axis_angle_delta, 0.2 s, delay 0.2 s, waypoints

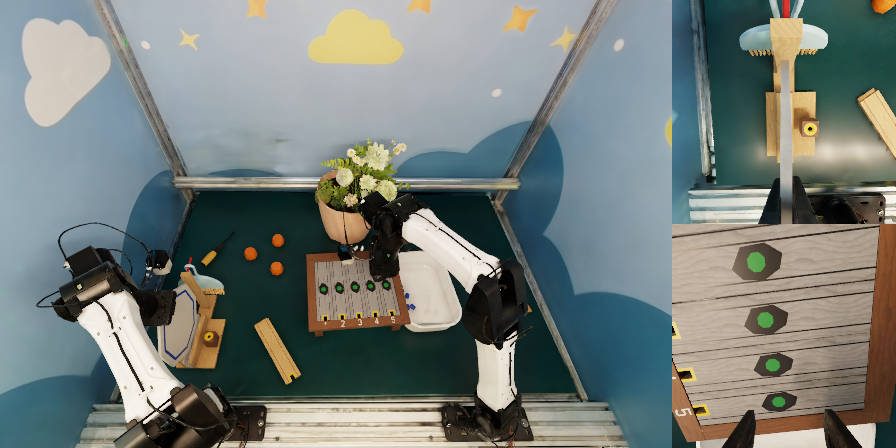R 333 -67 145, 2 10 -99, 100 -3 2, 48. L 183 419 215, 34 -1 -94, -1 -100 1, 6. Camera -125 58 890, 64 -1 -77, 0 -100 2

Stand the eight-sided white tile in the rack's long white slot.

right position: 0.0 0.0 0.0; rotation: -0.22 0.09 0.97 0.2; gripper: 4.9
left position: 0.0 -0.1 -2.8; rotation: 0.55 0.61 0.57 0.9; gripper: 0.0
